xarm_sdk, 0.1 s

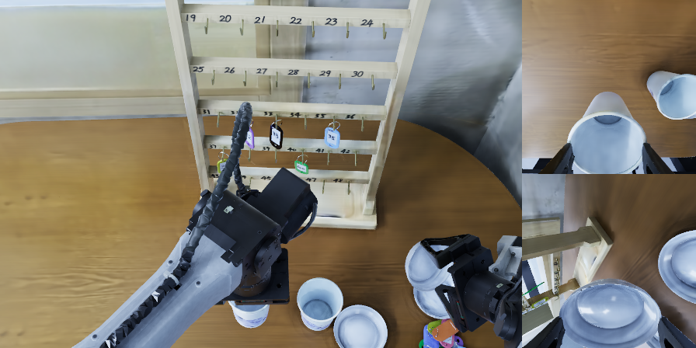R 336 -238 122, 63 43 -64, -55 -34 -76, 80. L 287 28 159, 13 0 -99, 2 -100 0, 59. Camera -2 -2 947, 51 2 -86, 1 -100 -2
right.set_servo_cartesian([335.6, -238.2, 121.5, -130.2, 0.8, -56.9])
right.set_gripper_position(731)
left.set_servo_cartesian([287.4, 28.3, 159.4, -179.9, -7.4, 1.2])
left.set_gripper_position(542)

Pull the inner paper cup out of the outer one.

right.set_servo_cartesian([335.6, -238.1, 121.6, -130.1, 0.9, -56.8])
right.set_gripper_position(686)
left.set_servo_cartesian([293.4, 49.6, 130.4, -179.3, -8.3, 14.2])
left.set_gripper_position(534)
